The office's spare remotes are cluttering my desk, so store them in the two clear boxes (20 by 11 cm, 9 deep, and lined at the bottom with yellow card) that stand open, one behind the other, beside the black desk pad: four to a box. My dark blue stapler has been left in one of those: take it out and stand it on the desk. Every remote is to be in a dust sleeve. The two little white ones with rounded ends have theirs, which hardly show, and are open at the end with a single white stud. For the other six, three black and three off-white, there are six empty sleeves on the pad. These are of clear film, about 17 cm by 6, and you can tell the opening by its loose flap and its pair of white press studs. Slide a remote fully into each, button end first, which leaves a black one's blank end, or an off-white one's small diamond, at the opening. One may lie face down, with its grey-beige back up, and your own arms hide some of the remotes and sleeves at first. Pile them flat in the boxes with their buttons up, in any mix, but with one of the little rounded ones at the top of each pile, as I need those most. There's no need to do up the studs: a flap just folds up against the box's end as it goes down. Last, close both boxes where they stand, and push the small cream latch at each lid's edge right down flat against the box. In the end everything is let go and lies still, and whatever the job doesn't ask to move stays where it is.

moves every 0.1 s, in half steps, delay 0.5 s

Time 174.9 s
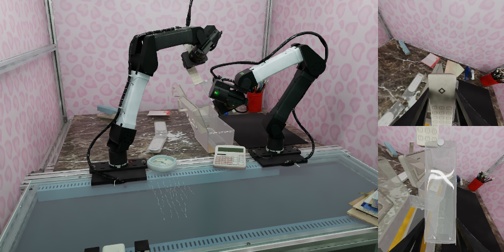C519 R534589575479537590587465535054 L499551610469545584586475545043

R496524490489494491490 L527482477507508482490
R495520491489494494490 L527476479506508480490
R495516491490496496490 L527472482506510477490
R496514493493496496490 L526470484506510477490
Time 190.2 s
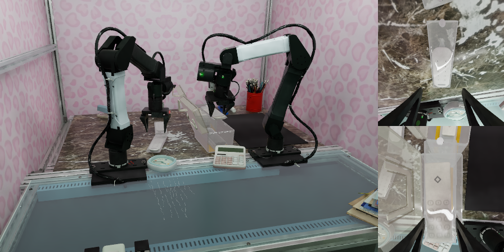C519 R528595556491594532596500529054 L466614557499600496600500492071

L501496501
hold
hold
hold
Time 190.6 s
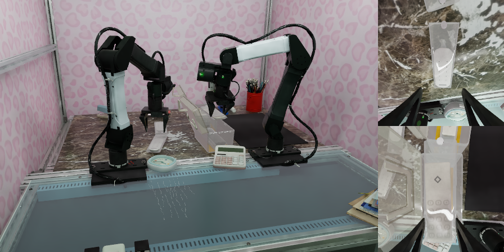C519 R528595556491594532596500529054 L465613558499600497600501492071

hold
hold
R499504499
R496508496499500501490
R496520490496500501490
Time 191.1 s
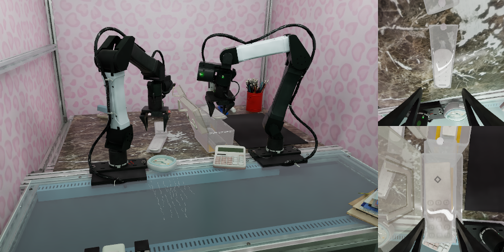C519 R528595556491594532596500529054 L465613558499600498600501492071

R499530484
R502538479487498498490
R500540477480496497490
R496536484473498495490
R493532493469498494490
R490526507477500497490
R486520514486500500490
R481516515494500506490
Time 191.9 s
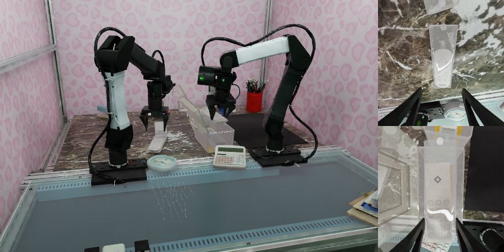C519 R529599554492595530595498531054 L465613558499600498600501492071

R478518515500500508490
R480526508503500511490
R483538502505500509490
R489544500506500506490
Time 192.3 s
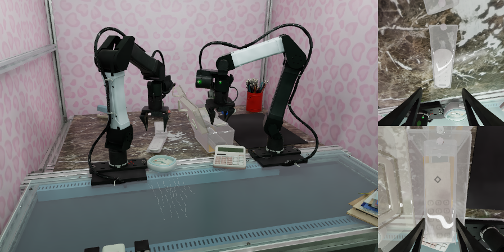C519 R529603556497598520596497529054 L465613558499600498600501492071

R490544498506500506490
R490542496504500507490
R495546491
R500544489496502501490
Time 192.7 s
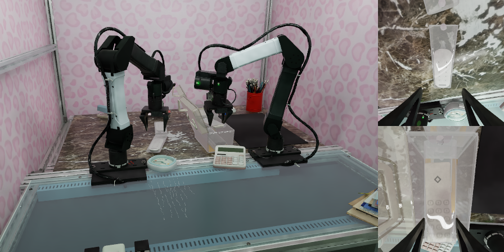C519 R528607558495598521596499529054 L465613558499600498600501492071

R506538486493502498490
R506530486493502496490
R506522486493502496490
R507520487492502497514
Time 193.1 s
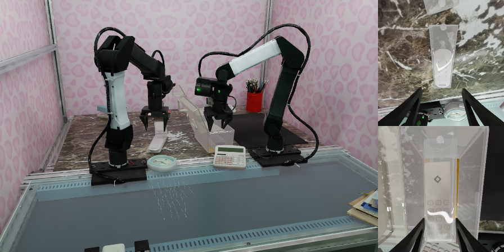C519 R528613558493596526595499530054 L465613558499600498600501492071

R507518487492502497510
R507516487492500497509
R503512489493500498500
R500508492
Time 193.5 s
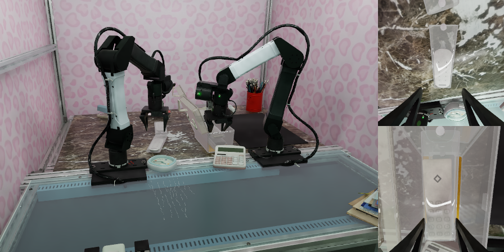C519 R528615558493596526595499530053 L465613558499600498600501492071

R500504494
R504496496497502500500
R509490497499502496500
R513474499
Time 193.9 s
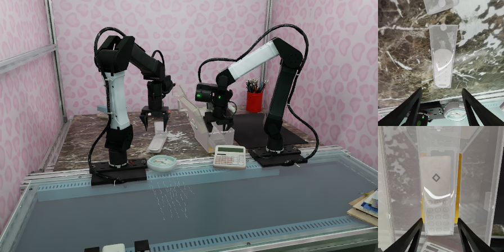C519 R528617557494597524595498530063 L465613558499600498600501492071

R513460499500500494500
R510436499499500496500
R508416500500500497500
R514400509500496497500
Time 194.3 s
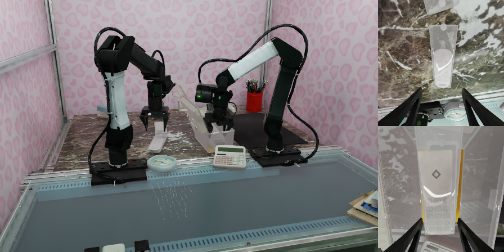C519 R529617556495597522595498530063 L465613558499600498600501492071

R522396517500492497500
R549408545499486496500
R573422571496484496500
R603438581496484493500
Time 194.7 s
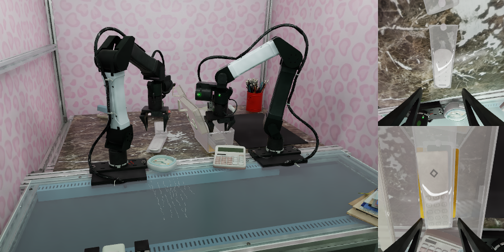C519 R530612556498598522595496530063 L465613558499600498600501492071

R616448577494480494500
R623454562496476496500
R628458552497472500500
R626456539501470504500
